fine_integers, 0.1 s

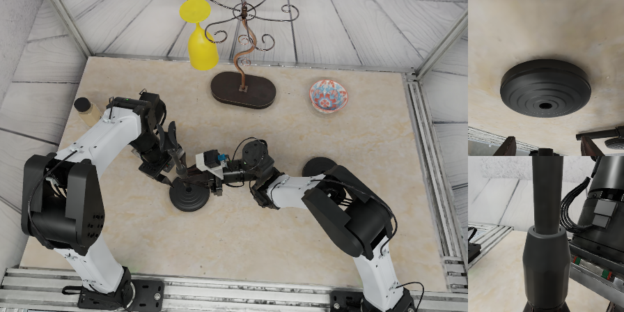R 270 168 141, -17 99 0, 98 17 5, 16. L 294 201 79, -21 -37 -91, 87 -49 0, 52. Camera 15 41 829, 42 1 -91, 5 -100 1
26961,16770,14088,-10499,-13188,-11245,1592,29354,20079,7894,24797,14438,-5522,5229

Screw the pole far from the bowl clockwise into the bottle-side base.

27526,16896,12336,-10891,-13055,-11100,0,29354,20079,7894,24797,14438,-5522,5224
